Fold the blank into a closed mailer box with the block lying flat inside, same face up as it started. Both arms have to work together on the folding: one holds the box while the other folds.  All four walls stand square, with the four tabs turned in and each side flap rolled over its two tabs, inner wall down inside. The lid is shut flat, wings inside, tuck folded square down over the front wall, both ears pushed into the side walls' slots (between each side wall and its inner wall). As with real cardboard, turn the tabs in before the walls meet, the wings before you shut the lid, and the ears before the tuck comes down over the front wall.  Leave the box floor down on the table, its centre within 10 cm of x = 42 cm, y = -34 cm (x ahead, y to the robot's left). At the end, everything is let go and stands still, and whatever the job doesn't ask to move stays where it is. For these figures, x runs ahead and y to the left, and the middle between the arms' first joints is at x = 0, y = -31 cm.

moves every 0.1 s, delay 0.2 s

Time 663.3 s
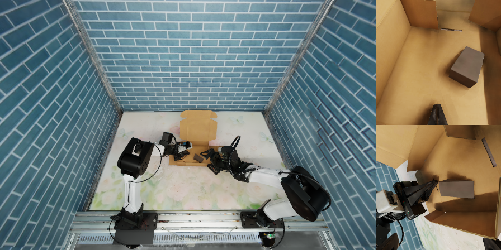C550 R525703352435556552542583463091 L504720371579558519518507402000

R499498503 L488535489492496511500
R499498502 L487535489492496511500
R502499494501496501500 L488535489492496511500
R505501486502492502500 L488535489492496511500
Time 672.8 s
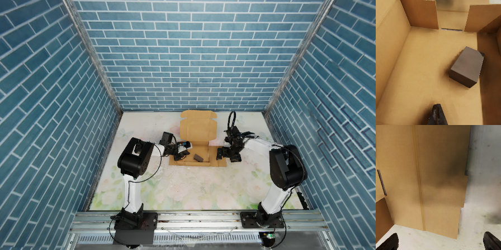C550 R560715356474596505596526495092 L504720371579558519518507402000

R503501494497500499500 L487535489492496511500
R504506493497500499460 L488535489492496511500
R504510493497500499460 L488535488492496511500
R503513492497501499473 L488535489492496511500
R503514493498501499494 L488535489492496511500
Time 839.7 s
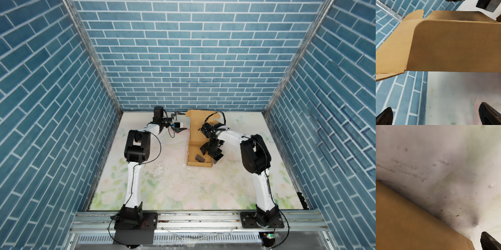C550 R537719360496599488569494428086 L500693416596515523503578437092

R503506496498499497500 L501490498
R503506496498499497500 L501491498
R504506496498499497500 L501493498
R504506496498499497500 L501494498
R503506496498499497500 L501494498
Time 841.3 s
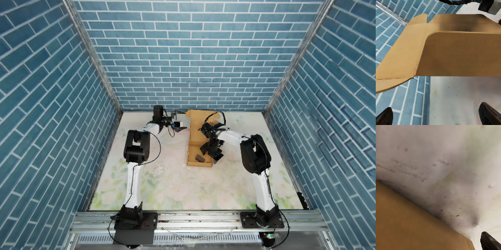C550 R537719360496599488569494428086 L500690416596514523503579438092

R503506496498499497500 L502490490500501500500
R503506496498499497500 L503490491
R503506496498499497500 L502492491
R504506496498499497500 L502495492
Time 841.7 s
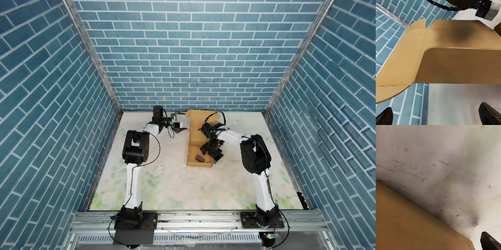C550 R537719360496599488569494428086 L501687413596514522503579438092

R504506496498499497500 L502496492
R504506496498499497500 L503496494
R503506496498499497500 L504496494
R503506496498499497500 L505496495
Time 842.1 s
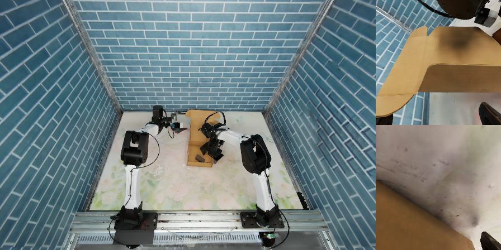C550 R537719360496599488569494428086 L501686410597514522502578438092

R503506496498499497500 L505496495
R504506496498499497500 L505496496
R504506496498499497500 L505496496
R503506496498499497500 L505496497
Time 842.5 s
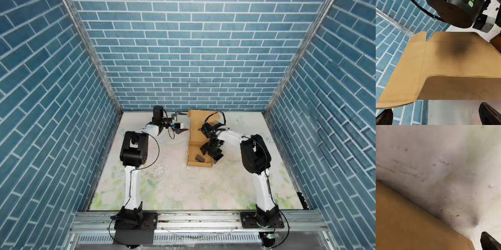C550 R537719360496599488569494428086 L502684408597514521502578437092

R503506496498499497500 L505497498
R504506496498499497500 L504498500
R504506496499499497500 L502500502
R504506496498499497500 L501501504500497501500
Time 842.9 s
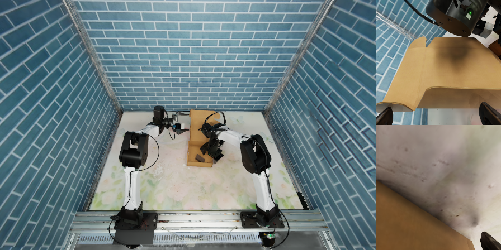C550 R537719360496599488569494428086 L504683406597514520502578437092

R503506496498499497500 L500502504500497501500
R504506496498499497500 L500502504500497501500
R503506496498499497500 L500502504500497501500
R504506496498499497500 L500502505501497501500
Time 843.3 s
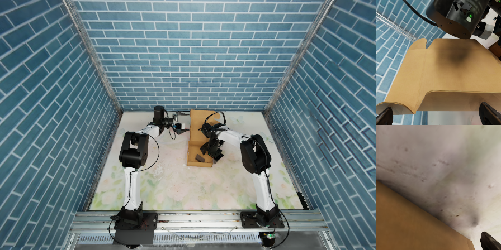C550 R537719360496599488569494428086 L504683405597514520502578437092

R503506496498499497500 L500502505
R503506496498499497500 L500501504
R503506496498499497500 L500502504
R504506496498499497500 L500502504
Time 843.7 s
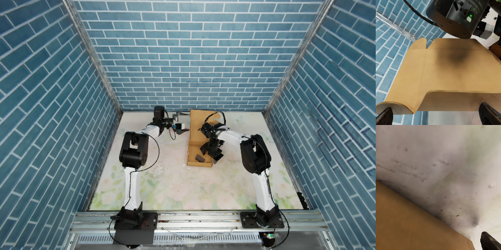C550 R537719360496599488569494428086 L504683406597513520502578438092

R504506496498499497500 L500502504
R503506496498499497500 L500502504
R503506496498499497500 L500502504
R504506496498499497500 L500501505
R504506496498499497500 L500501505
R504506496498499497500 L500501504
R503506496498499497500 L500501503
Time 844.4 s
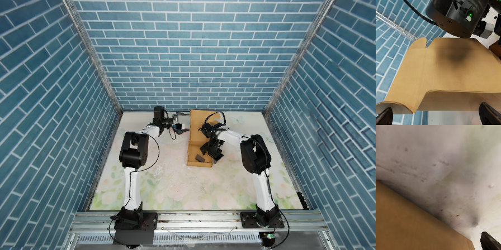C550 R537719360496599488569494428086 L504683406597514521502578438092

R503506496498499497500 L500501503
R503506496498499497500 L500501503
R504506496498499497500 L500501503
R504506496498499497500 L500501503
R504506496498499497500 L500501503
R503506496498499497500 L500501503
R503506496498499497500 L500500502
R503506496498499497500
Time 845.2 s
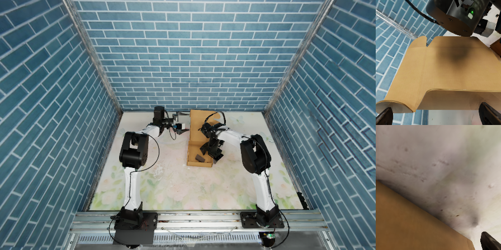C550 R537719360496599488569494428086 L504683406596514522503578438092

R504506496498499497500
R504506496498499497500
R504506496498499497500 L501500501
R503506496498499497500 L502500500
R503506496498499497500 L502500500
R503506496498499497500
R504506496498499497500
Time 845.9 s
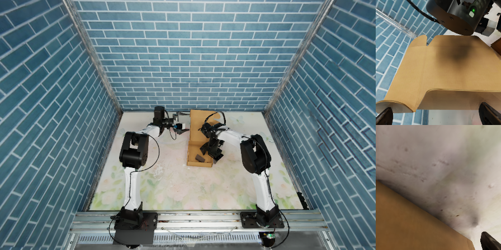C550 R537719360496599488569494428086 L504683406596514522503578438092

R504506496498499497500
R503506496498499497500
R503506496498499497500
R503506496498499497500
R504506496498499497500
R504506496498499497500 L501500500
R503506496498499497500 L502500500
R503506496498499497500 L502500500
R504506496498499497500
R504506496498499497500
R503506496498499497500
R503506496498499497500
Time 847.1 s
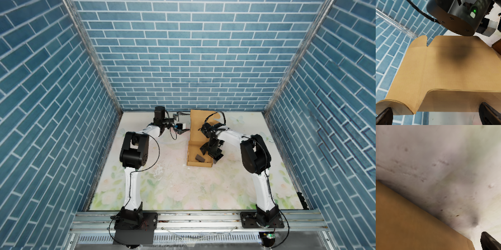C550 R537719360496599488569494428086 L505683406596514523503578438092

R503506496498499497500
R504506496498499497500
R504506496498499497500
R503491497499499498507 L490497497501501500460
R502477498499499499507 L479493495501500500460
R501464499 L472491490501500501472
R498452502502499501500 L470491485500500502492
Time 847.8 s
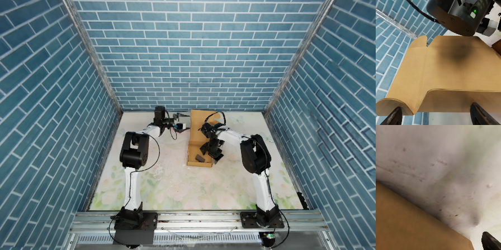C550 R538719359497599486569492428091 L504683406596514522503579438052

R500453503507493501500 L477494488
R505458500510488500500 L487500490
R511461500514482499500 L494506493497502501500
R513462501517478499500 L496509493496502501500
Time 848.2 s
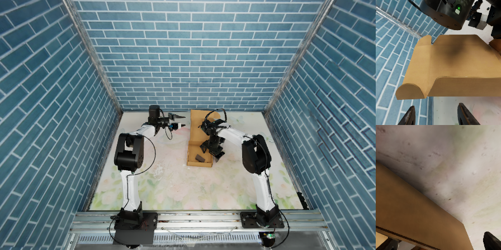C550 R538712360498599486570491429091 L497678405596515525503580441045

R512466503520474499500 L496507494497502500500
R510469507522473500500 L496505495498502500500
R509470509523472500500 L496505495
R508469512523472501500 L496505495
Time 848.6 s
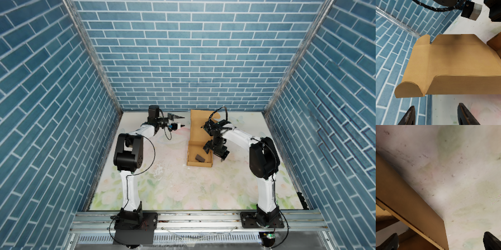C550 R545707356503600495583495444091 L497679404596516525502580440045

R507469514524471501500 L499509486494500505500
R506469514525471501500 L502513477489498510500
R506469514525471500500 L506516469485495516500
R506468516525472500500 L509518465484494519500
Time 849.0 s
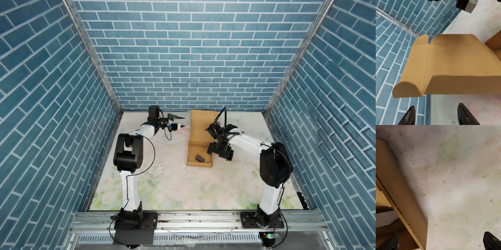C550 R551705355503599509594500465091 L497680402595520525500578437045

R505467517525472500500 L508523464483492521500
R506467516525472500500 L505530465481491522500
R506467516525472500500 L503534466479490523500
R507466517525472500500 L502534466479490523500
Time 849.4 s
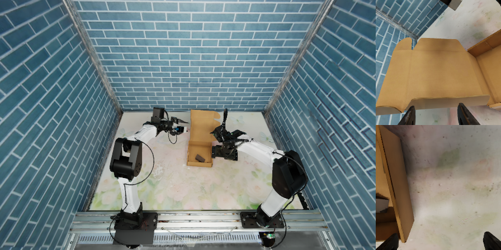C550 R556702354500597525600501494091 L503681390587541526490567427045

R507466518526473500500 L501532465479490523500
R507466517526473500500 L501530464479489523500
R506465517526473501500 L500529464479489524500
R505464518526472501500 L499527465479489524500
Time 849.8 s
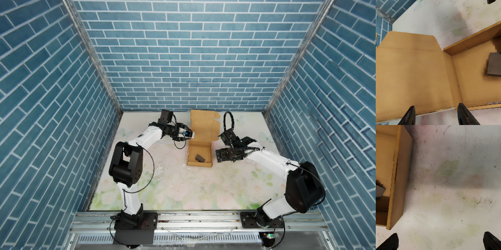C550 R561700354495593536599500516091 L506686381577560523483554417045

R500465523527472502500 L499524466480489523500
R495466527527472503500 L499519469482488523500
R490467534528472504500 L500518469482488523500
R488467539529472504500 L500520468481488523500
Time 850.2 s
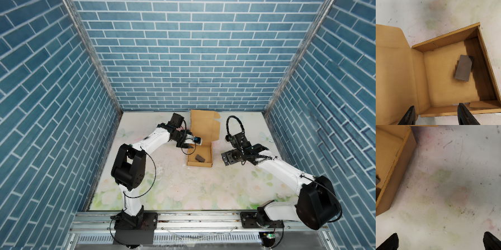C550 R567698357485586549592494539091 L511692368558580516480533408045

R486465541531472505500 L499523467480488523500
R485463542532472506500 L498530466479488525500
R484462543532472506500 L497534465478488526500
R484462543533471505500 L497533464478489526500
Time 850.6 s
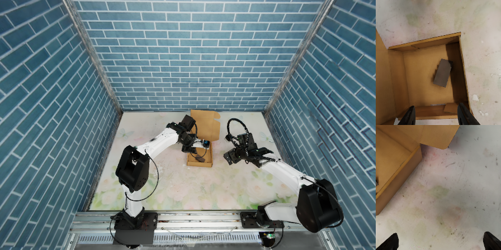C550 R568698365474578556583489554091 L515692359543590510483519403045

R484463542533471505500 L492525474483491520500
R485463540533471504500 L488519484488493514500
R485461539533471504500 L485514492492495510500
R485459538534471504500 L488511497494497507500
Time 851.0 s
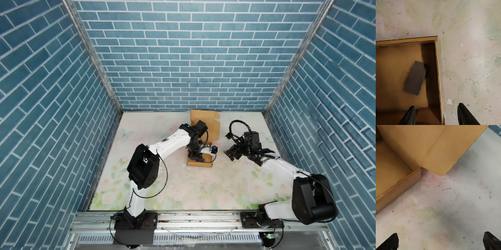C550 R568698375458567562571481568091 L517697351527596500487504401045

R485457537534471504500 L491511498495498506500
R486454538535471504500 L492510499495499505500
R486450539537471504500 L493511499495499504500
R487449539537472504500 L493511499495499504500
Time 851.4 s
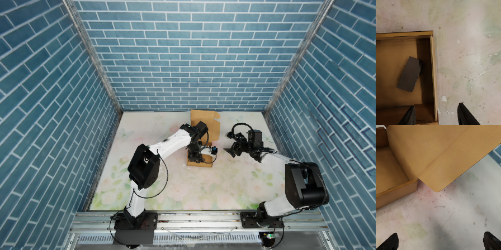C550 R567699385440553560554471579091 L516697351525597500489503401045

R488451536537472504500 L493511499495499504500
R489453533536472503500 L493511499495499504500
R490454531536472503500 L493511499495500504500
R491456529535472503500 L493511499495500504500
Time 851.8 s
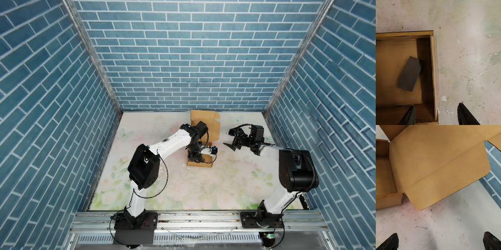C550 R565696395428540556540458582091 L516697351525597500489503401045

R492458527534472503500 L493511499495500504500
R493461525534472502500 L493512499495500504500
R493465523531474502500 L493512499496500504500
R493470522529476502500 L494510499496500504500
